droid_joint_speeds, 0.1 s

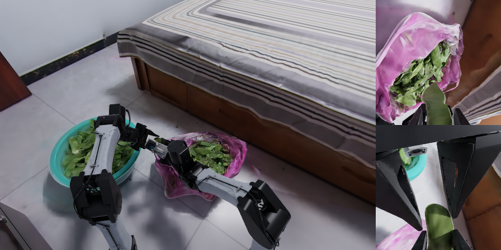R joints 46 101 67 17 11 -37, 396 136 229, 79 55 -28, 58 -53 61, 28. L joints 8 105 100 -68 48 -55, 405 165 238, 30 -70 -65, 72 -28 64, 34. Camera -88 12 890, 67 2 -75, 2 -100 0

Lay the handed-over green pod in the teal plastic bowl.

[0.00, 0.00, 0.00, 0.00, 0.00, 0.00, 0.72, 0.00, 0.00, 0.00, 0.00, 0.00, 0.00, 0.74]
